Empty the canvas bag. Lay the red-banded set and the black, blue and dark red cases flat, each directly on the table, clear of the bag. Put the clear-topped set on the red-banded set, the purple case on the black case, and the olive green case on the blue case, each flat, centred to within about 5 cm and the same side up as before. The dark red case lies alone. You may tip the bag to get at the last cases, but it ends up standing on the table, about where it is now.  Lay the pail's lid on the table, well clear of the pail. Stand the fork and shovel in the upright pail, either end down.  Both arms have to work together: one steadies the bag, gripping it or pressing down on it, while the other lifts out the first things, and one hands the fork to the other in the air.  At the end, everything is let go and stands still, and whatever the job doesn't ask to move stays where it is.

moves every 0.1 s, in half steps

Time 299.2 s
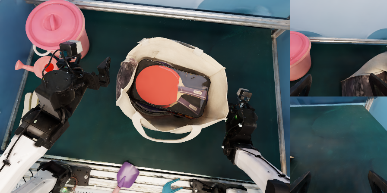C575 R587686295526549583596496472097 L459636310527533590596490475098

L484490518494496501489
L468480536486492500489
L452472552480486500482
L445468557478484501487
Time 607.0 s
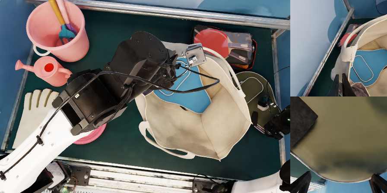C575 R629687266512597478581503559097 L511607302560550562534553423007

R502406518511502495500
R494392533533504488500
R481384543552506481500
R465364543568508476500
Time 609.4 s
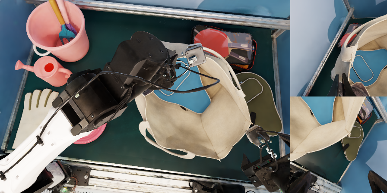C575 R572624246511585552576459551097 L511607302560550562534553423007

R426462541528482517500
R421464546529480521500
R415468559531480520500
R414470569533482524500
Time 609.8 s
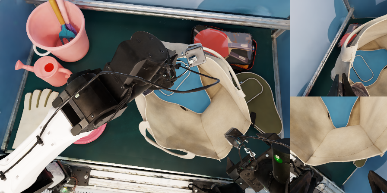C575 R563628245501590544569468565097 L511607302560550562534553423007

R415478583533486522500
R421482594535490520500
R421498610533490520500
R417514629528490519500
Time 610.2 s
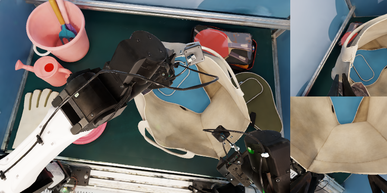C575 R561634246507593536568469567097 L510607303558551563536553423007

R417488629539488525500 L507496495
R419474627548486526500 L513494490500506498494
R419472629548484526500 L513494490500506496494
R421470629550484526500 L513492492500506496494
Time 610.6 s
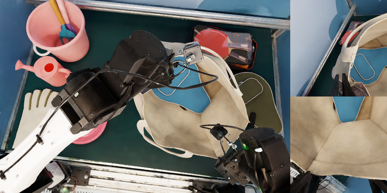C575 R560635246507594534569471566097 L509608303558552563535554424007

R421470629550484526500 L513494492500504496494
R421470629550484526500 L511494493
R421468631550484526500 L511492493
R421468631550484526500 L511494493
R421468631550484526500 L511494493
R421470629549484524500 L509494493
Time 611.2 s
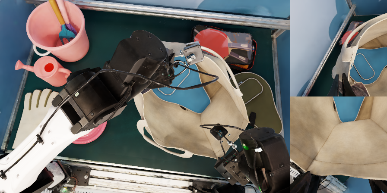C575 R560636246507594534569471566097 L510608303558552563535554424007

R421470629549482524500 L509494493
R421470631549482524500 L509494493
R421470631549482524500 L507494495
R500500500500500500500 L507496495
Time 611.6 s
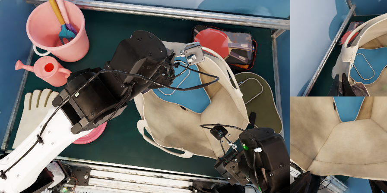C575 R561636245507594533570472566097 L510607302558551563535554424007

L507496495
R496488502 L504498498
R486476518517496508500 L495504505
R482472520521496509500 L493506507
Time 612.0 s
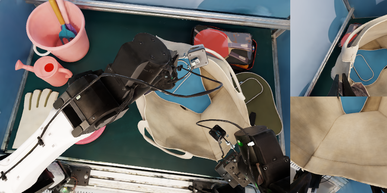C575 R562638243511596525569474567097 L512606301560550562534555424007

R482472520519496510500 L495504505
R489464509534498518500 L495504505
R494456499550498526500 L495504505
R495440495562500533500 L495504505
R496418500575502535500 L491502509
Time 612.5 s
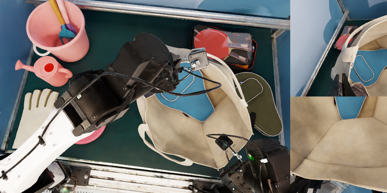C575 R564637237506594533572473564097 L514608299564553556530549418007

R490402515581502534500 L482496520506488503494
R487394526583502534500 L476486531512484503494
R472378552581494532500 L476484531514484502494
R460356569582488530500 L477484529514484502494
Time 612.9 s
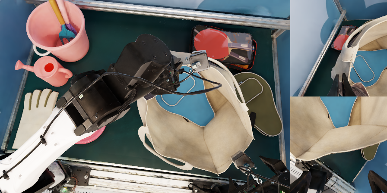C575 R566632231498587549577470556097 L514609298565553554530548418007

R457366576575484523500 L479484525512486503494
R450364587571482521500 L478484521513488504494
R443366594565480518500 L478484519511488505494
R448376587561484519500 L480484519510490503494
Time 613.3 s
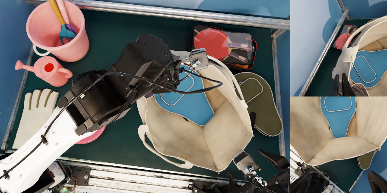C575 R561624236490583556573468560097 L513609300563553557532550419007

R448388589555488517500 L484484514508492503494
R454402582551492518500 L487486510508496501494
R454402582549494518500 L493486505506498499494
R456404582549494518500 L496486500
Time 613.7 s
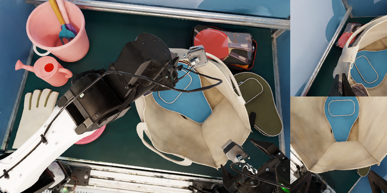C575 R557623242488584553569468566097 L512609301560552560533552421007

R464404571551498520500 L498488498
R466404567553498520500 L498488496
R467402562553498522500 L498488496
R466402565553496522500 L500490496
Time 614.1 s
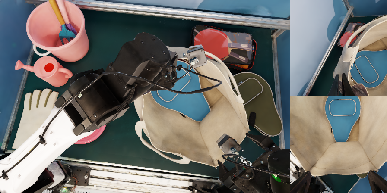C575 R556623244488585552567468567097 L511608302559552562533554423007

R464404567551498522500 L503494496
R462406565551496522500 L507496493
R462406565551496522500 L507498493
R465404561551496522500 L507498493
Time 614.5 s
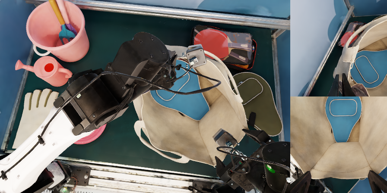C575 R554623247488585551566469568097 L511608302559551562533555423007

R469404556551496522500 L507498493
R470404554553498522500 L505498495
R472406550553498522500 L505498495
R472406550553498522500 L505498495
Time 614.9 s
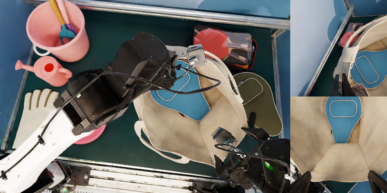C575 R553623248488585551566469569097 L511608302560551562533554423007

R472406550553498522500 L505498495
R474414550549498522500 L503498496
R477426545543500519500
R481442543534500516500
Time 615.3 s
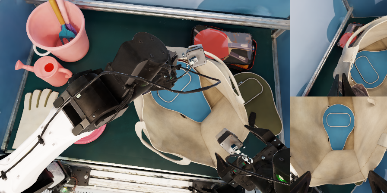C575 R552617249483578560566464565097 L511607301560551561534553422007

R481456543526500513500
R484466536519500510500
R486472532515500508500
R489478526513500506500
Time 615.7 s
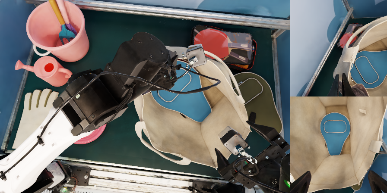C575 R551613251481573566568461563097 L511607301561551561534553422007

R490486519509500505500
R495492511506500503500
R499498504
hold
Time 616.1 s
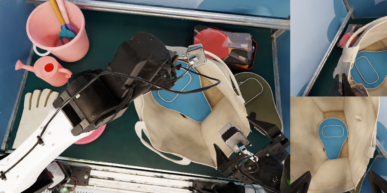C575 R550611253480570569568460561097 L511607301561551561534553422007

R500506498
R501506496
R502506498
R502506498
R500506498
R500506498
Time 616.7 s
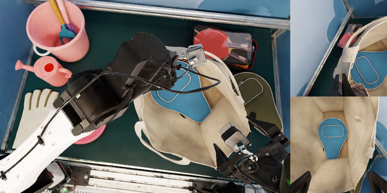C575 R550611253480570569568460561097 L511607301561551561534553422007

R502504498
R502504498
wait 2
L500500502502496502494
L500498502502492504494
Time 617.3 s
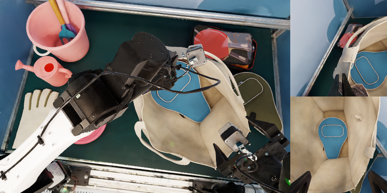C575 R550612253480570568568460561097 L511607301560551561534553422007

L498498502504486503494
L498496502506482503494
L497494506507478505494
L495494509507476505494
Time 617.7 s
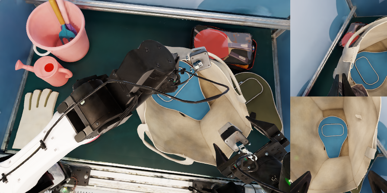C575 R550612253480570568568460561097 L512606300556550566538556426007

L494496513507476505494
L494506517505476507494
L496518517501482508494
L500522516499486508494
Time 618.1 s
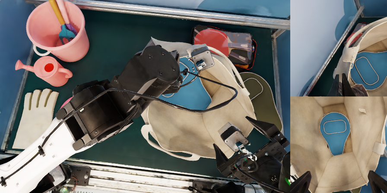C575 R550612253480570568568460561097 L511603299552546572544558431007

L502526516499490508494
L504526514497492508494
L505526511497494508494
L505524509497496508494
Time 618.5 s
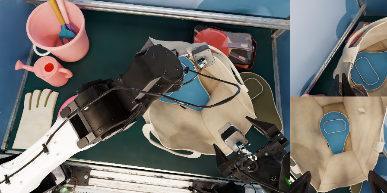C575 R550612253480570568568460561097 L511604300549547573545559433007

L503516506499498506494
L498506500
L498506500
L498506500
L498506500
L498506500
L498506500
L498506500
L500506500
L500506500
L500506500
R496514521498502496500 L500504500
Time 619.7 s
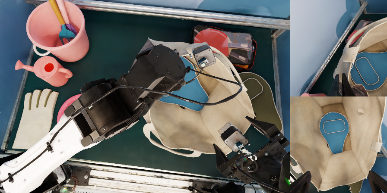C575 R550612253480571568568460561097 L512605301548548574545559433007

R495530543495502493500 L500504500
R495546559493504489500 L500504500
R495552573492504487500 L500504500
R493554573492504485500 L500504500
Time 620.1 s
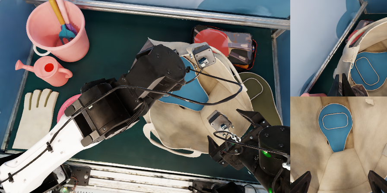C575 R549622261485578561567462564097 L512605301548548574545559433007

R494552569494504485500 L500504500
R498554565494504485500 L500504500
R500556563494504485500 L500504498
R499560561492506485500 L500504500
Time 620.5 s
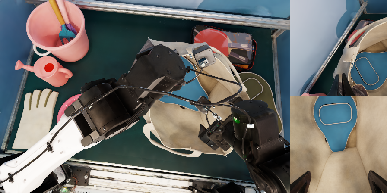C575 R548633269492584554564463567097 L512605301548548574545559433007

R497564557490506485500 L500504500
R496566553492506485500 L500504500
R498568549492504485500 L500504500
R499572544492502485500 L500504500
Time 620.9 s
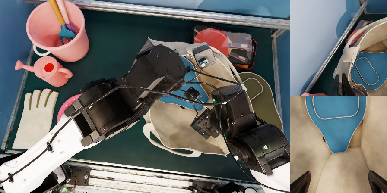C575 R548645276500589546563464569097 L512605301548548574545559433007

R499574542492502485500 L500504500
R501576540492502485500 L500504498
R505576540492500485500
R509576537490498485500 L500504500
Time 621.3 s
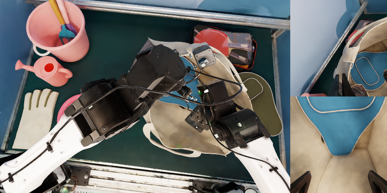C575 R547658281506592539561466572097 L512605301548548574545559433007

R513578537490498485500 L500504500
R524576533490498487500
R530574531489496489500 L500504498
R525548523493496493500
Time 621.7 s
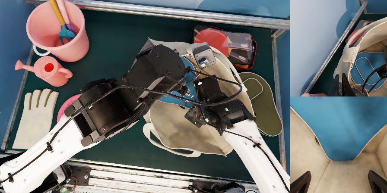C575 R551670285511594532559468574097 L512605301548548574545559433007

R524538515493496495500
R523532507493498495500
R525532503491500495500
R520536500491500495500
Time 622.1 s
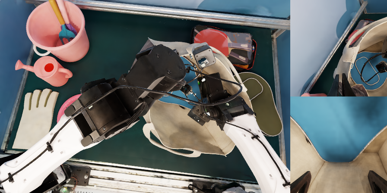C575 R555675287513595529558469575097 L512605301548548574545559433007

R512536499494500497500
R508534497494500497500
R506524499
R504522501
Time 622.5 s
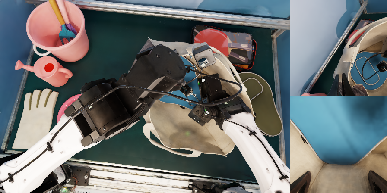C575 R556678287514595527558470576097 L512605301548548574545559433007

R504522503
R504526503
R504528503
R504524501
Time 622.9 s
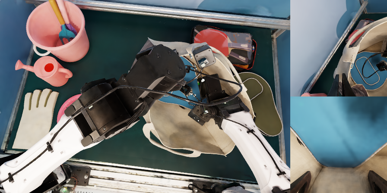C575 R557681287514595527558470576097 L512605301547548574545560433007

R502518502
R502512500
R502510498
R502510498
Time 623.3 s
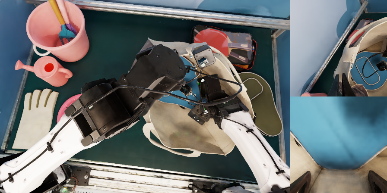C575 R557681288514595528558469575097 L512605301547548574545560433007

R501510496
R501510496
R503506496
R503506494
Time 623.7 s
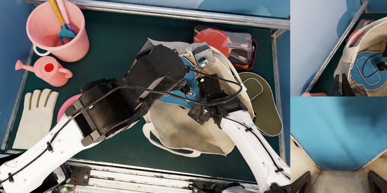C575 R556682288514595528558470576097 L511606301547548574545560433007

R503504494
R503504494
R501504494
R501504494
R501504494
R501504494
R501504494
R501504496
R501504496
R501502496
R501502496
R501502496
R501502496
R501502496
R501502496
R501502496
R500502496
R500502496
R500506500
R500512502
R501516506
R501520506
R503520506498502500500
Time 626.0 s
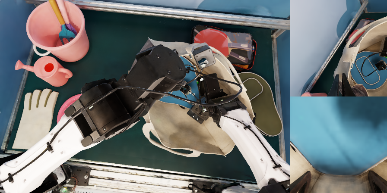C575 R556684289513595528558470576097 L511605301547548574544560433007

R503522506
R503522506
R501524506
R502520502
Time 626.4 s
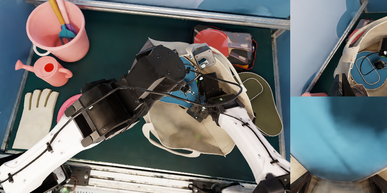C575 R556685291513595528558470575097 L511605301547548574544560433007

R500522504
R501524506
R500522504
R502520502
